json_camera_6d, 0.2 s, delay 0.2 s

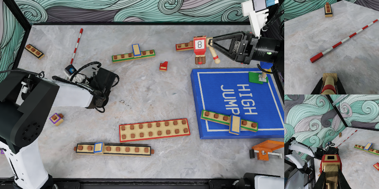R 186 -137 514, -94 -23 25, 32 -38 87, 21. L -258 -36 796, -64 -27 72, 67 -65 35, 21. Camera 717, 0 -45 -89
{"right": {"position": [0.186, -0.137, 0.514], "rotation": [0.106, -0.896, -0.430, 0.322, -0.379, 0.868], "gripper": 0.021}, "left": {"position": [-0.258, -0.036, 0.796], "rotation": [-0.370, -0.711, -0.598, 0.675, -0.648, 0.353], "gripper": 0.021}}

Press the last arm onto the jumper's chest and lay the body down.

{"right": {"position": [0.186, -0.138, 0.514], "rotation": [0.106, -0.896, -0.430, 0.323, -0.378, 0.867], "gripper": 0.008}, "left": {"position": [-0.218, -0.056, 0.751], "rotation": [-0.214, -0.796, -0.566, 0.828, -0.456, 0.327], "gripper": 0.008}}
